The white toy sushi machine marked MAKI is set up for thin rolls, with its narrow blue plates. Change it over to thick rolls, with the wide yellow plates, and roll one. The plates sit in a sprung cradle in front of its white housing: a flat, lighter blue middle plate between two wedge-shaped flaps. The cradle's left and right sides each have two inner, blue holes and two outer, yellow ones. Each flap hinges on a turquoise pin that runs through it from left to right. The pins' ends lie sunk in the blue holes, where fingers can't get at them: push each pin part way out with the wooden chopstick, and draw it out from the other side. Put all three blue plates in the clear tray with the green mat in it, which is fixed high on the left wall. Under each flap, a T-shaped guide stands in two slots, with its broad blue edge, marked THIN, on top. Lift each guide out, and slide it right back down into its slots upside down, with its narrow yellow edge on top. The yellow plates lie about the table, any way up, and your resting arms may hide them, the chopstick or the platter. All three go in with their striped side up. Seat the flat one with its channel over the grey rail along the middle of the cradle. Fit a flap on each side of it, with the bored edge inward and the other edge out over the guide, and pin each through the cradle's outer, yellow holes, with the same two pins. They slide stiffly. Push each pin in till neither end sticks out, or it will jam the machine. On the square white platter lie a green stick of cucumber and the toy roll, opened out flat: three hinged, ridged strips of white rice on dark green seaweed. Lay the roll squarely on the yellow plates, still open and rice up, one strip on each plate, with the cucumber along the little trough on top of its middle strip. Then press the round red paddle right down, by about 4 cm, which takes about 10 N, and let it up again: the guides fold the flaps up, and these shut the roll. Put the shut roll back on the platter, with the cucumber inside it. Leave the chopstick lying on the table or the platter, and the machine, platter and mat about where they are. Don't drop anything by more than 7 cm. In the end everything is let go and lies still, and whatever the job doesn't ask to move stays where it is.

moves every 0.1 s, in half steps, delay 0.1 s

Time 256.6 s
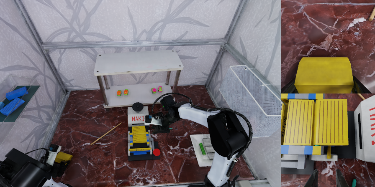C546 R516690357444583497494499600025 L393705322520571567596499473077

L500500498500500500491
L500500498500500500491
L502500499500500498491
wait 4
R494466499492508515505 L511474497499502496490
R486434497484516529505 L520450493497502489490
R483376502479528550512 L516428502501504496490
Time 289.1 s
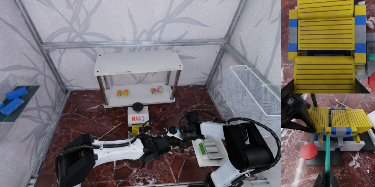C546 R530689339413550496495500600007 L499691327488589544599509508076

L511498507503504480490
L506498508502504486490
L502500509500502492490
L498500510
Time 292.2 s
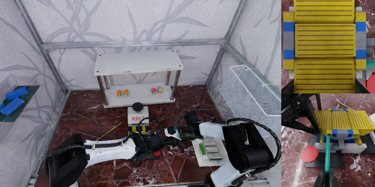C546 R528689339414550495494500600007 L498691330498590544600499507076

R497498505
R499500504
hold
hold
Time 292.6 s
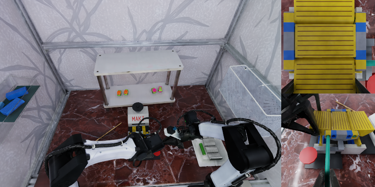C546 R528688339414550495495500600007 L498691330498590544600499507076

R499498504
hold
hold
R495498503
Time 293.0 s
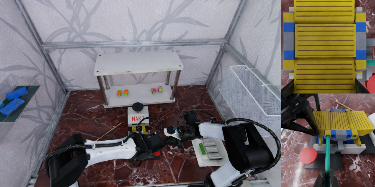C546 R528688339414550496495501600007 L498691330498590544600499507076

R489498503
R487498503
R484498504
R484498504
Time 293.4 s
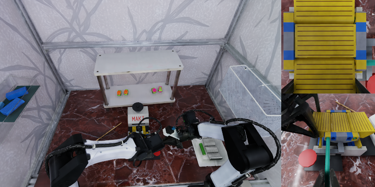C546 R526688339414550495495501600007 L498691330498590544600499507076

R484498506
R488498505
R488498505
R486498505
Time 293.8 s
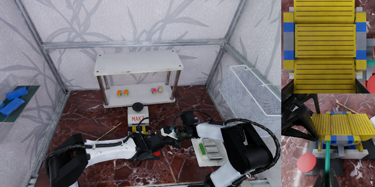C546 R524688339414550495495502600007 L498691330498590544600499507076

R484498506
R478498507
R474498506506500501494
R478498507
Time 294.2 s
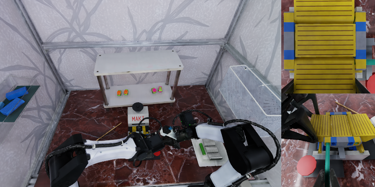C546 R522688339414551495496503600007 L498691329497590544600500507076

R480498505
R480498505
R482500506
R480500505
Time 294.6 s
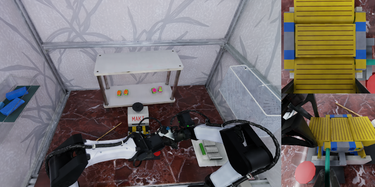C546 R520688338414551495496503600007 L498691329497590544600500507076

R480500505
R480500505506498501494
R478500505506498501494
R478500505506498501494
